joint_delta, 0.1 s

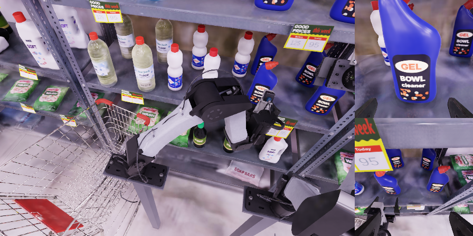R joints -18 51 64 -47 -15 -10, 274 -275 312, 84 -1 -54, -1 -100 0, 92. L joints -61 139 65 69 -57 0, 370 -146 64, 100 -6 -4, -6 -100 -7, 91. Camera -249 22 672, 60 16 -79, 26 -97 0

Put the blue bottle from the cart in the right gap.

R500500500500500500501 L480459480508476499501
